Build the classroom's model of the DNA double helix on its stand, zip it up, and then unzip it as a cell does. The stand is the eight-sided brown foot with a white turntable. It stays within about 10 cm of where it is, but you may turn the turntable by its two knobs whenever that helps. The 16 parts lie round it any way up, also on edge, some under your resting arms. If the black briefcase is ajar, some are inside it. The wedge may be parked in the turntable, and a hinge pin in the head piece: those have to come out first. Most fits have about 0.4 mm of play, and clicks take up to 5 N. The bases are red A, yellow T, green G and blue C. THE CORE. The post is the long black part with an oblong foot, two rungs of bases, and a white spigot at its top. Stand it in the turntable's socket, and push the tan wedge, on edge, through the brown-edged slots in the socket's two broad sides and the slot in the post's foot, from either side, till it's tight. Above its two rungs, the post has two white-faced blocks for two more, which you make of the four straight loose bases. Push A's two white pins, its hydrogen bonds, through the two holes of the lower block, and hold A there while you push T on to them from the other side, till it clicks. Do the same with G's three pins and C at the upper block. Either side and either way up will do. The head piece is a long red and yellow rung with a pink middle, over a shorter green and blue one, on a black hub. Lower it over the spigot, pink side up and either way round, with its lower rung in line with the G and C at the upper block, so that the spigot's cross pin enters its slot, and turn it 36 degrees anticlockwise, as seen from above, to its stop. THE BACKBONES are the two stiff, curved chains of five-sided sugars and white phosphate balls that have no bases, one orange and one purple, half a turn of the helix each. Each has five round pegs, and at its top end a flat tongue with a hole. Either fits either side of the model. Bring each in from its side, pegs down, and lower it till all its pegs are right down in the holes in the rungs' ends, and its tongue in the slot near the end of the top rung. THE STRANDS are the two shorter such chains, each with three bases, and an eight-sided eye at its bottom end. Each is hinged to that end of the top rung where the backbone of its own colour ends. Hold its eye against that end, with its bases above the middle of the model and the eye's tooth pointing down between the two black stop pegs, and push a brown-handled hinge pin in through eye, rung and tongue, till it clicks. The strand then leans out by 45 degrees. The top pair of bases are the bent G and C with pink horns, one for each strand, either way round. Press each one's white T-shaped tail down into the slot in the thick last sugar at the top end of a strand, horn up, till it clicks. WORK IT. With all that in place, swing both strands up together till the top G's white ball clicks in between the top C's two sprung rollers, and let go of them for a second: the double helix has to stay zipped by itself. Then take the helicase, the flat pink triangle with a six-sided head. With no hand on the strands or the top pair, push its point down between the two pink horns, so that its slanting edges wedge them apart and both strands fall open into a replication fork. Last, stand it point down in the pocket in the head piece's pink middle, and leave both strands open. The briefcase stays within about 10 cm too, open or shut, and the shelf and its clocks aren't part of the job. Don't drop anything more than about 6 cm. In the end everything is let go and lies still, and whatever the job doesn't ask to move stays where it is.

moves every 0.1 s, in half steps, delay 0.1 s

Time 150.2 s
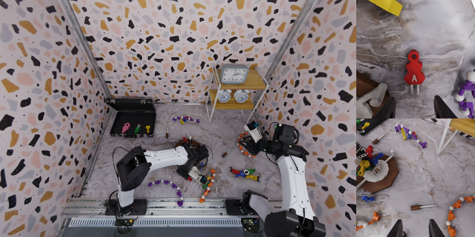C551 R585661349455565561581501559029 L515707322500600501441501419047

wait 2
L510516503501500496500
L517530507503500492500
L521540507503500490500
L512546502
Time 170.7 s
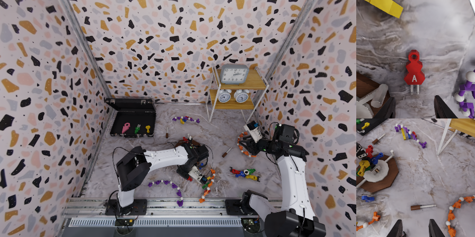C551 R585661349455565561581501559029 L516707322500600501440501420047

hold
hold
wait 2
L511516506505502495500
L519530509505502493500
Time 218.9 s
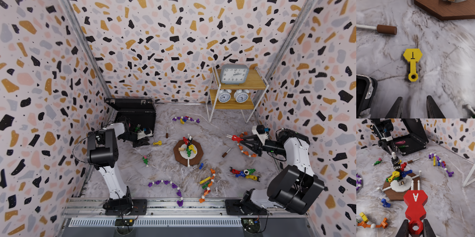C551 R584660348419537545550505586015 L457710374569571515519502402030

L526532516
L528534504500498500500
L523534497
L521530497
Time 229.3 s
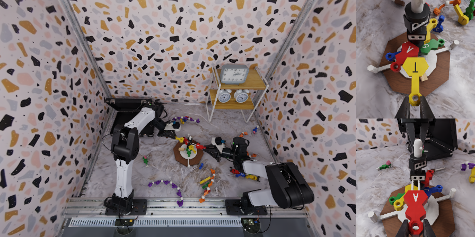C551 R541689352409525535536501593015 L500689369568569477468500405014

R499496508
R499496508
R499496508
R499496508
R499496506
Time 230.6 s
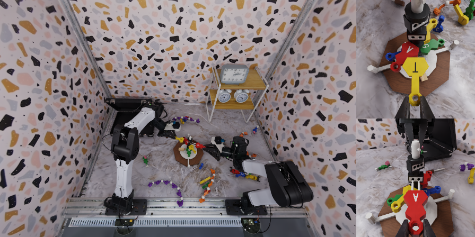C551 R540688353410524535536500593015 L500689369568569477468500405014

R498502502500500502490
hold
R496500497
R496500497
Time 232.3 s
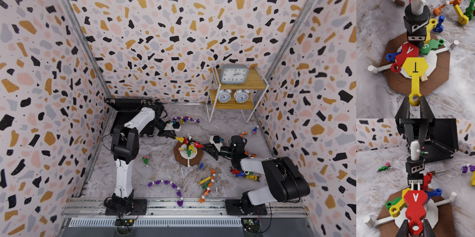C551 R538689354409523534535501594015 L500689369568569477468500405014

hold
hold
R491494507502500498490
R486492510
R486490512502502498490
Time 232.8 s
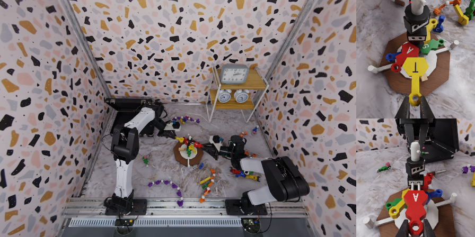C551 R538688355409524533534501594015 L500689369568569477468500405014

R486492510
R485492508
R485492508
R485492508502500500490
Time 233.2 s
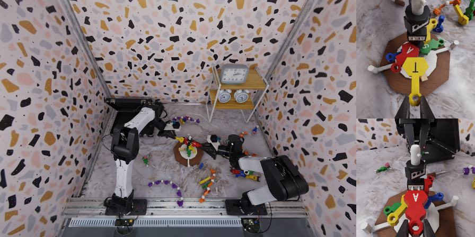C551 R535688355409525533535500594015 L500689369568569477468500405014

R483492506
R485492506
R490492503
R496492501
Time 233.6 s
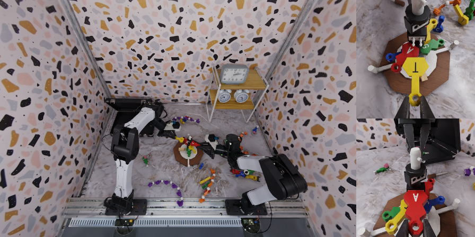C551 R533688356409525534535500594015 L500689369568569477468500405014

R496492501
R496492501
R496492501
R496492501
R496492501
R496492501
R496492501
R496492501
R498492502
R498492502
R498494502
R498494502 L505500497
R498494502 L509498493502498498490
R498494502 L511498492
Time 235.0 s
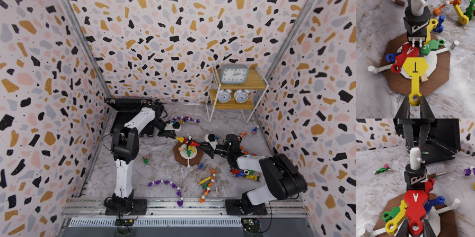C551 R533688356409525534535501594015 L500689369568569477467500405014

R498494502 L515496494
R498494502 L516496500
R498494500 L514500500
R498494500 L510500499
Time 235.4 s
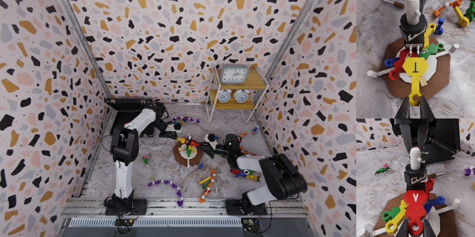C551 R533688356409525534535501594015 L503689367568570478467502406014

R500494500 L506500501
R500494500
R500494500
R500494500
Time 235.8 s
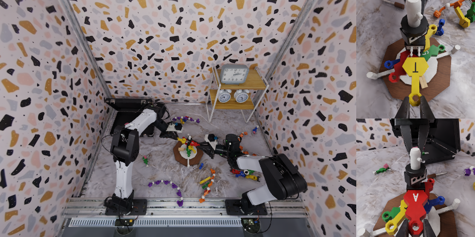C551 R533688356409525534535501594015 L503689367568570478467502405014

R500494500
R500494500
R500494500
R500494500
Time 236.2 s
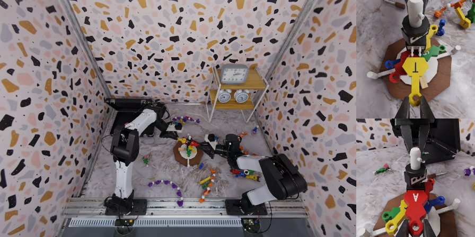C551 R533688356409525534535501594015 L503689367569569478468501405014

R498494500
R500496500
R500496500
R500496500
R500496500
R498496500 L502498498498502500490
R498496500 L504500499
R500496500 L505500497
R500496500 L506500499
R498496500 L506500499
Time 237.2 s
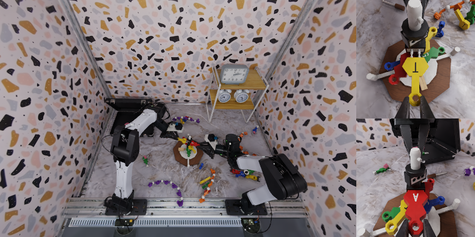C551 R533688356409525534535501594015 L504689367569569477468501405014

R500496500 L506500499
R500496500 L508500499
R500496500 L508500499
R500496500 L506500499
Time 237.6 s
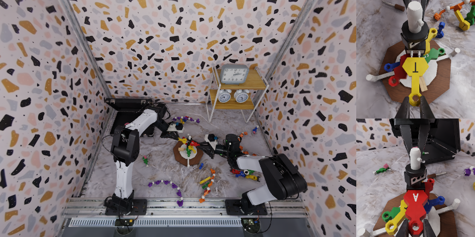C551 R533688356409525534535501594015 L504689367569569477468501405014

R498496500 L506500499
R500496500 L506500499
R500496500 L504500501
hold
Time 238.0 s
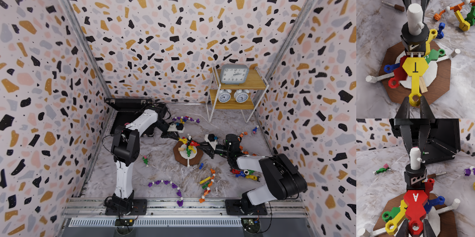C551 R533688356409525534535501594015 L505689366569569477468501405014

hold
hold
hold
hold
hold
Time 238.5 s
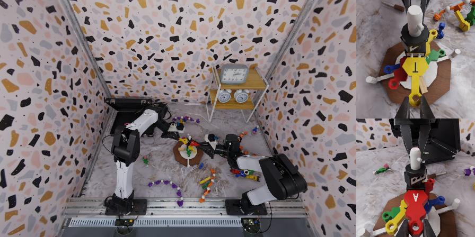C551 R533688356409525534535501594015 L505689366568569477467501405014

hold
hold
hold
hold
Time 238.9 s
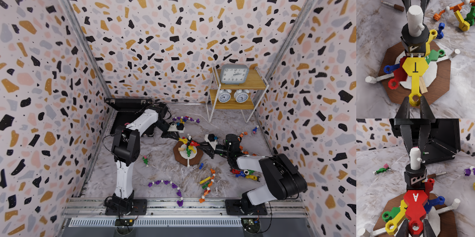C551 R533688356409525534535501594015 L505689366568569477467500405014

R496492499504498501490 L509498495499502496490
R494490501506496501490 L515496492499504496490
R492488501506496503490 L518492490497504493490
R490484501508496503490 L522490489497504492490
R488482500508496503490 L526490488497504490490
R488482500508496503490 L528488486498504488490
R488482500508496503490 L531486482496506487490
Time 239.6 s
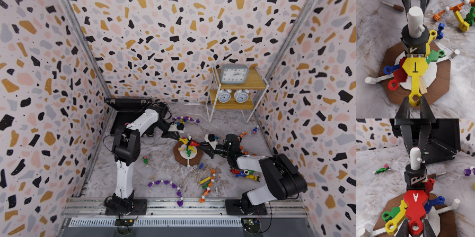C551 R533688356409525534535501594015 L506689366568569476467500406014

R488482500508496503490 L529486484496504487490
R488482500508496503490 L529486484496504487490
R488482500508496503490 L529486484496504487490
R488482500508496503490 L529486484496504487490
R488482500508496503490 L529486484496504487490
R488482500508496503490 L529486484496504487490
R488482500508496503490 L524486485496504487490
R488482500508496503490 L518486486496502487490
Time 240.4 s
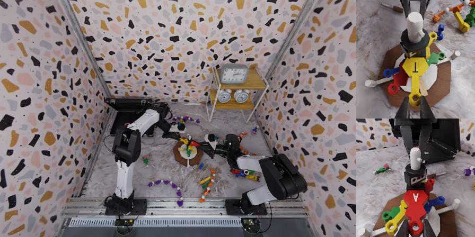C551 R533688356409525534535501594015 L507689366568569476466501406014

R488482500508496503490 L518486488496504487490
R488482500508496503490 L518486488496504487490
R488482500508496503490 L518486488496504487490
R488482500508496503490 L518486488496504487490
R488482500508496503490 L518486488496504487490
R488484500508496503490 L518486488496504487490
R488482500508496503490 L518486488496502487490
R488482500508496503490 L518486488496504487490
R490482501508496503490 L518486488496504487490
R494492501504498501490 L509492493499502494490
R500500500500500500490 L500500500500500500490
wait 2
R500500500500500500516 L500498500500500500516
R500500500500500500516 L500498500500500500516
R500502500500500500514 L500500500500500500513
R515550494479508491500 L480512513505496511500
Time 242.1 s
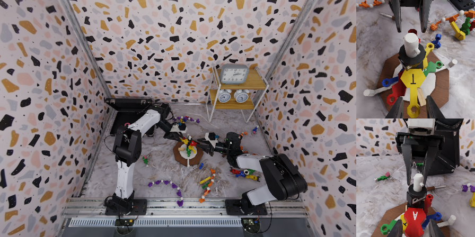C551 R530678357406514531530487595030 L511686363572564472464500407029

R519580493466512487500 L471518520506494515500
R519582493464512485500 L471518520506494515500
R530570490467516487500 L462508523508492513500
R540552488475518490500 L459496520510490512500
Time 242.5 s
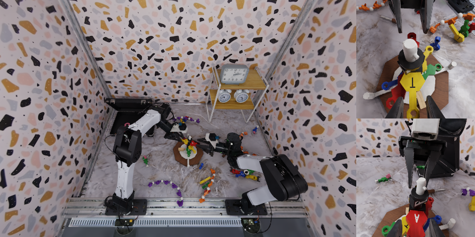C551 R531681356407516532531491595030 L510686364572564473465500406029

R544534486481516493500 L459486516511490510500
R544514488488514496500 L464478511511492508500
R542520486487514494500 L463476515513488508500
R546540478481516491500 L460482523513484510500
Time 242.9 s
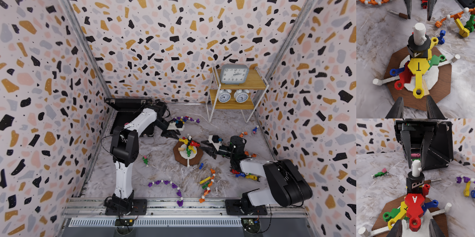C551 R537683355410519539539493592030 L505683368572566480470504405029

R563554495467522479500 L441510548505462521522
R579558515454528471500 L423536574500442528522
R605536527447536464500 L398560592495422534511
R624514524443538461500 L382568604493410535500
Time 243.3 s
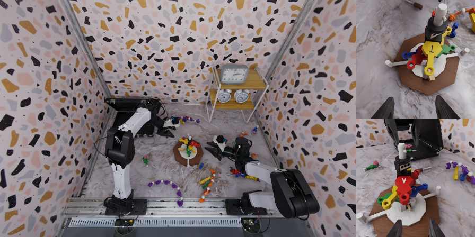C551 R546686357417529547549497587030 L497685374570571493488502401050

R635490491441538463500 L370562602495404534500
R633480459438536465500 L366550600498402530500
R620466426443534472500 L362540589501402524500
R608450411451532477500 L358534585503402521500
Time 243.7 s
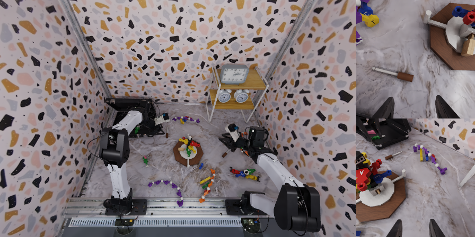C551 R570674364439550561570497572030 L475696388555582518539494408050

R582448407460526484500 L360530571505406519500
R559454412467520489500 L364526559506410517500
R534476420470514496500 L391516543508430513500
R520486428472510498500 L417506530508448511500
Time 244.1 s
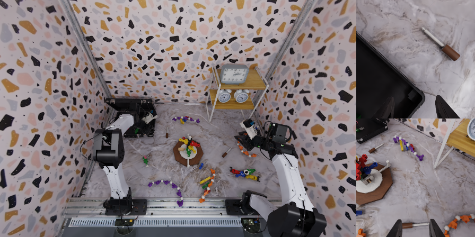C551 R583662357452557567579494561030 L458703394540585533571493430050

R504500442475504503500 L433500527511458510500
R496504455479502503500 L438498525511460510500
R493510465483500504500 L436498523511460510500
R492508471485500504500 L434498523511460510500
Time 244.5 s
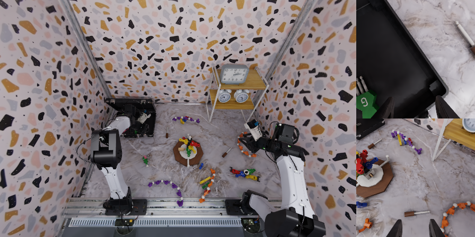C551 R586660353455562565581496559030 L449705396532586540584494446050

R494506473487500504500 L434496521511462510500
R494504475487500504500 L437494519511462510500
R493504477489500505500 L441494516511466510500
R495502481492500503500 L446494512511470510500
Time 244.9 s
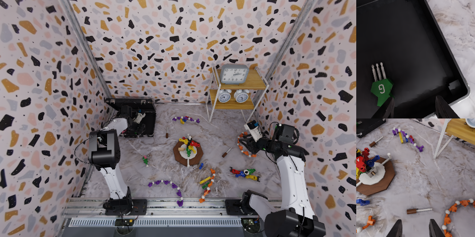C551 R585660351455563563581498559030 L441707397524586545592494462050

R496506485492500503500 L450494511511472510500
R497504492 L450494511511472510500
R498504498 L448492509511472510500
L446492508511472510500
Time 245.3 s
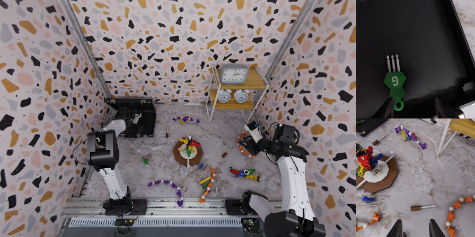C551 R585661349455565561581501559030 L436708397519586547596494471050

L456490508510478512500
L468488510510484512500
L478486511510490512500
L480486509508492511500
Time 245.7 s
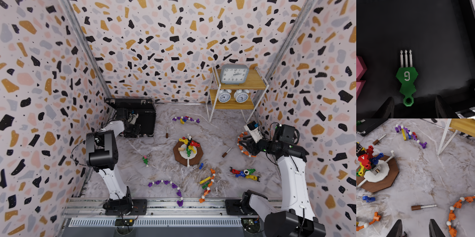C551 R585661349454565561581501559030 L433708397515586549598494479050

L482486510508492511500
L483486508508494511500
L487488508507496509500
L491492507505498505500
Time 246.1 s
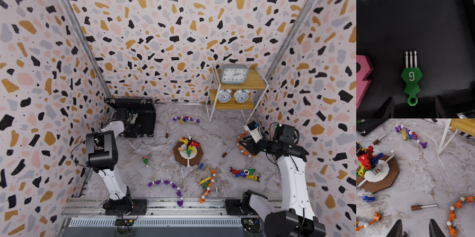C551 R585661349454565561581501559030 L431707397511585552598498482050

L495498503
hold
hold
hold
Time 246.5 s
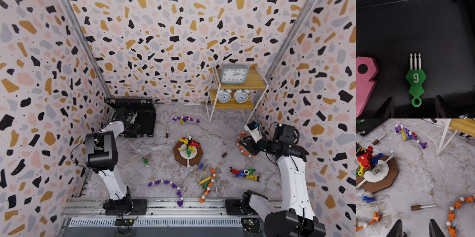C551 R585661349455565561581501559030 L430707398510584553598500482050

hold
L502512514504498501500
L502520529508498503500
L501526533508498503500
L502538527
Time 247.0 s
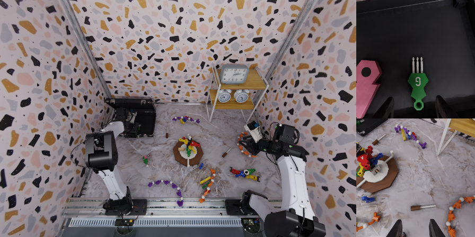C551 R585661349455565561581501559030 L430706400508582556599501483050

L508550517
L510552512494500499500
L513550508492500499500
L513548506492502499500
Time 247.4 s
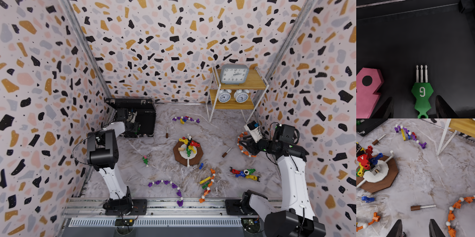C551 R585661349455565561581501559030 L429709403507581558599503484050

L513546506492502499500
L511544506494502499500
L511540506494502499500
L511534506
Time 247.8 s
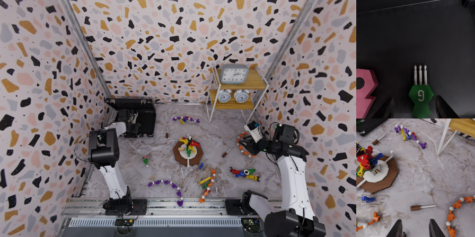C551 R585661349455565561581501559030 L430712403507582557599502484050

L510532503494502499500
L510528501
L508526501
L508528501
L510528501
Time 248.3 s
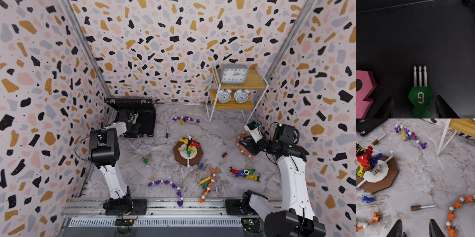C551 R585661349455565561581501559030 L430713403508582557599502484050

L508524501
L506512503
L501500504
L499494506
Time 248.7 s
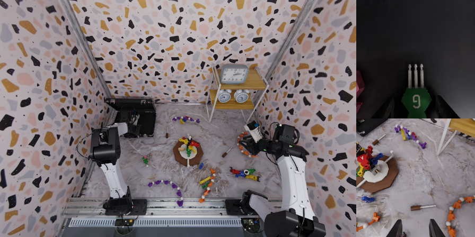C551 R585661349455565561581501559030 L431717403508584554598501483050

L499494506
L499496504
hold
hold
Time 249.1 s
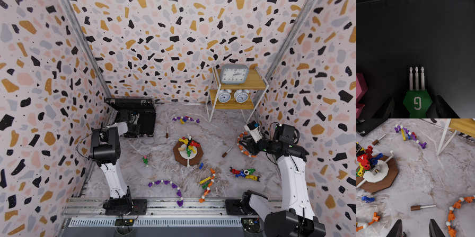C551 R585661349455565561581501559030 L431716404508583555599502483050

hold
L500500500500500500460
L500500500500500500460
L500500500500500500469
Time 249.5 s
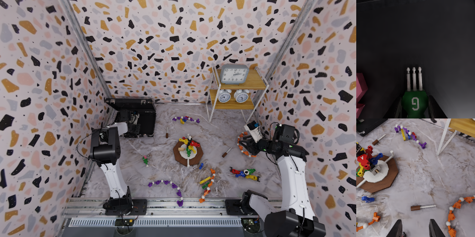C551 R585661349455565561581501559030 L431716404508583555599502483032

L500500500500500500468
L500500500500500500468
L502488488496500499490
L501474476492500499490
L502458470494500499490
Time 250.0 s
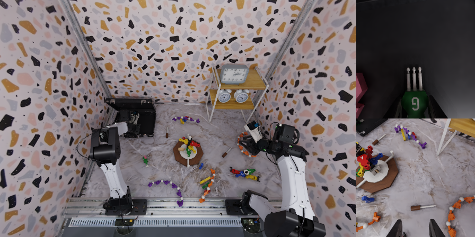C551 R585661349455565561581501559030 L431716403508584554599501483033

L501442468
L499432464502500500490
L500434458
L499444449504500501490
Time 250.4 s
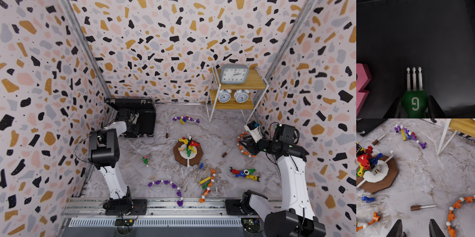C551 R585661349455565561581501559030 L431710400508584553599501483033

L499458439
L497474453
L499484467
L499490482
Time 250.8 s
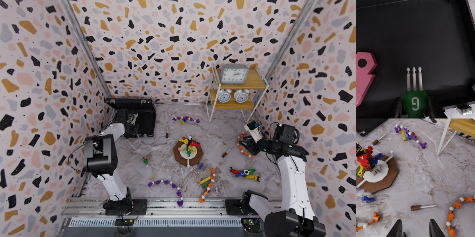C551 R585661349455565561581501559030 L432704395508584554599501483033

L499494482
L497492481
L496492483
L498492488
